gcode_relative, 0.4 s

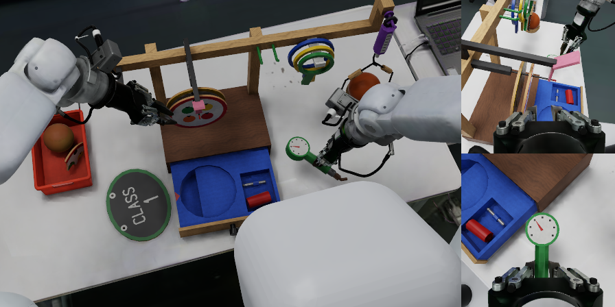R 467 -270 97, 16 26 -95, 63 -77 -11, 22. L 562 42 289, -6 -63 -78, -98 -9 15, 23. Camera -31 79 1314, 42 -12 -90, -27 -96 0

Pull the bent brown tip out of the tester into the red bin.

T1 G91 G1 X-12.6 Y32.2 Z29.5 A6.8 B-0.5 C-2.4 S0.0
T2 G91 G1 X-21.1 Y0.3 Z-13.4 A-1.6 B5.1 C5.1 S23.7
